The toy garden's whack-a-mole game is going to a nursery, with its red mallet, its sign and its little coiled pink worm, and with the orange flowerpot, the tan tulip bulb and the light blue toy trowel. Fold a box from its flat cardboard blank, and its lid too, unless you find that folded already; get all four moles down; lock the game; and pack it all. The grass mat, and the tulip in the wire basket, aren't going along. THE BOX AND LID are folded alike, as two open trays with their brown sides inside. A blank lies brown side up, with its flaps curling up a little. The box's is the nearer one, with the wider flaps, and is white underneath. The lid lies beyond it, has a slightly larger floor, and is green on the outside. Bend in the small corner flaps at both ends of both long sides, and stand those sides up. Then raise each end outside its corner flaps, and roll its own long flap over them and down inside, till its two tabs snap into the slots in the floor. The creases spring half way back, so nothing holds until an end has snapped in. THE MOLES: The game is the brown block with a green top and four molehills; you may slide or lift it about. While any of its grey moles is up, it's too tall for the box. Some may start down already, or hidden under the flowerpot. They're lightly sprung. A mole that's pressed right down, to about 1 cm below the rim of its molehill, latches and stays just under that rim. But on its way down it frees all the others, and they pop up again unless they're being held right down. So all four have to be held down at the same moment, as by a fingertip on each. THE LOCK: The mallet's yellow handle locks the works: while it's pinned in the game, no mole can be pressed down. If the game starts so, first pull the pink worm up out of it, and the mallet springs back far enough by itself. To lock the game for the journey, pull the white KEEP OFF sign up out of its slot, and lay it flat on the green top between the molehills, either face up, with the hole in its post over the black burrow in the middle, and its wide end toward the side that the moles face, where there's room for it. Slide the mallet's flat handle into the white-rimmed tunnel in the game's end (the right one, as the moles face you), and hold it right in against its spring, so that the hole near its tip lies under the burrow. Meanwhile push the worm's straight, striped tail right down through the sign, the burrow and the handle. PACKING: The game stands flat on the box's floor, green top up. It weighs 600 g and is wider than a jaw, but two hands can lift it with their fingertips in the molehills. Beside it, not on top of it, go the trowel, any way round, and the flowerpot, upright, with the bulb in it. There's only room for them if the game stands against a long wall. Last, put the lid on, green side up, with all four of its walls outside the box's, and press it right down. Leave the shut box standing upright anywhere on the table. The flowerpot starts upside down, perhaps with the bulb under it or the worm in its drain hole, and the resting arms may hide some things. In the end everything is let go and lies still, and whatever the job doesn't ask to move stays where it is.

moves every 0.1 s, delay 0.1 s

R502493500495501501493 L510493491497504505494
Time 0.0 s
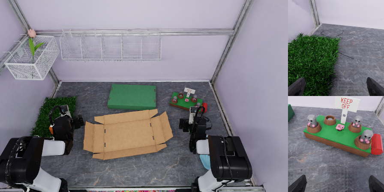C549 R567700385505542591600495497092 L396692384473532591596503528092

R504486500491501501493 L519485482495507510494
R503483501492501501500 L519484482495507510500
R503478502491501501495 L520482480494508512500
R505486498486502502495 L520489477490508514500
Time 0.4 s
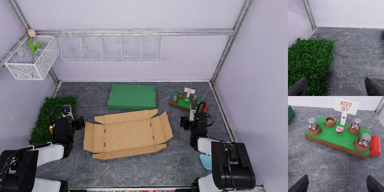C549 R567695386505547588600495497084 L403685380478531592597511520087

R504492496487502502500 L516495479490506512500
R506488495487502502500 L518493477490507514493
R506488493485502502500 L518494475488507516493
R506488495488502502500 L515494479490506514500
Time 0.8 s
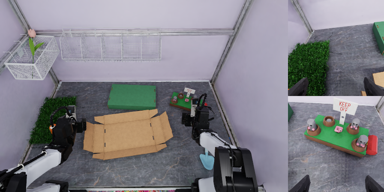C549 R568692386505559581600496496081 L410682373482535592597524509080

R505487498490502502493 L518495477491508515500
R504492497489502502493 L519498475490508516500
R503495498491501502495 L515499479492506514500
R504493501491502502500 L518497477492507515492
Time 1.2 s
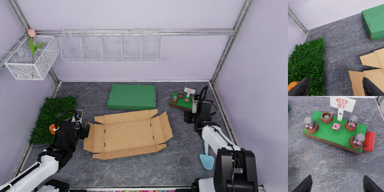C549 R569687386506565576600497496075 L419681365489541591593537495080

R505497500489502502500 L518498475492507516492
R504498500490502502500 L514495480494505513500
R504496501490502502494 L516493478495506514500
R504496500489502502494 L516493476494506516500
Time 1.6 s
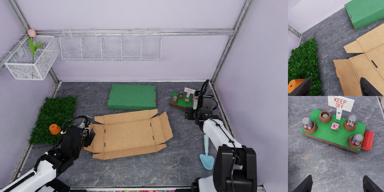C549 R570686387506572570600497495072 L425682358492546588586548483072

R504497501491502502500 L513493480495504514500
R505495501491502502500 L514492478495505514492
R505496500489502502500 L514493475494504516492
R504496500491502502500 L510493480496503513500
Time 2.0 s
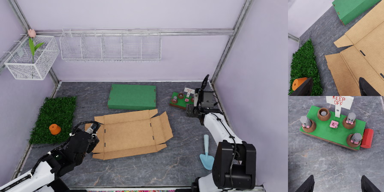C549 R571685388506578563600498494069 L433682350495551586575558469065

R504495500491502502493 L513494478495504513500
R504496498489502502493 L511496476495503515500
R504497499490502502500 L510496480496502512500
R505495500490502502500 L513494478496503513493
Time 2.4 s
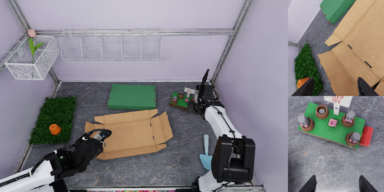C549 R571682389505582557600498493063 L443682342499556583562565456065

R505496498489502502500 L511496476495502515493
R504497498490502502500 L510492481497502512500
R504498498490502502493 L511499481497503512500
R503499497489502502494 L509507481496503514500
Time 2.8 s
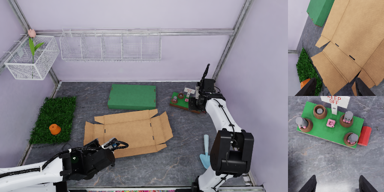C549 R572681390505587550600499492060 L448683335497561579550570448058

R504499499488502502494 L518510478495507516492
R505498500488502502500 L524511476494509516492
R505498498488502502495 L522510478495508515493
R504499496489502502500 L519509480495506513500
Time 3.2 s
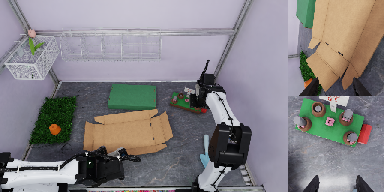C549 R573680392505591542600499491053 L456689327494566575530573438049

R503500494490502502500 L515508483495505511500
R502502493492502501500 L508503490497502507500
R503501494493502501500 L506501492497502506500
R503501496494502501500 L505501492497502506500
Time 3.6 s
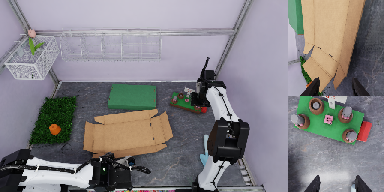C549 R574679392504593536600499491052 L461692323493568573520572434048

R503500498494502501500 L507502492497503507500
R503500498495502501500 L506502492498503506500
R503500497495501501500 L505501494498502506500
R503500497495501501500 L504500494498502506500
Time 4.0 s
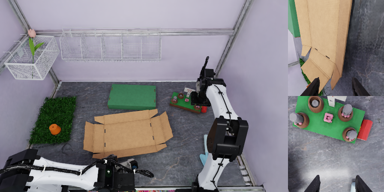C549 R574679392504594533600500490052 L464694321493570571515571432048

R503500498496501501500 L505499495499502506500
R503500498496501501500 L504500494499503506500
R503500497496501500500 L502499496499502506500
R503500498497501500500 L499497498499501505500
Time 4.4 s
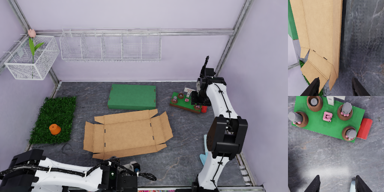C549 R574679392503595530599500490052 L466695319492571570511570430048

R502500498 L498496499500500504500
R502501498 L498496500500500504500
R502500498 L497496500500500503500
R502500498 L498496500501500503500
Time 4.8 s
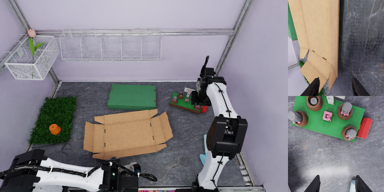C549 R574679392503595530599500490052 L466695318492572569511570429048

R502500498 L498496500501500503500
R502500498 L498496500501500503500
R502500498 L498496500501500503500
L498496500501500503500
L498496500501500503500
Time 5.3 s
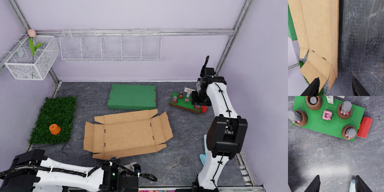C549 R575679392503596529599500489052 L466695318491572569510570429048

L498496500
L498497501
L498498501
L499498501
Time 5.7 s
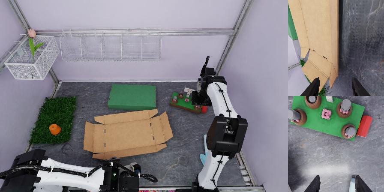C549 R575679392503596528599500489052 L466695318490571569509570429048

L499498501
L500498501
L500499501
L500499501
L500499501
L500498501
L500498502
L500499501
L500499501
L500499502
L500499502
R507510510498505501500 L499506508
R513519520495510502500 L497515514
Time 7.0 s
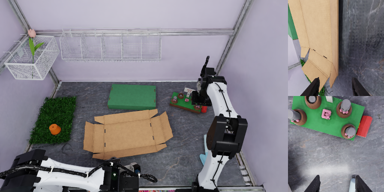C549 R575679392503596528599500488052 L466695318490571569509570429048

R512519518495509501500 L497515513
R513521514493510501494 L495518515
R511517509493510501494 L498517514
R513513513495510501500 L497517515
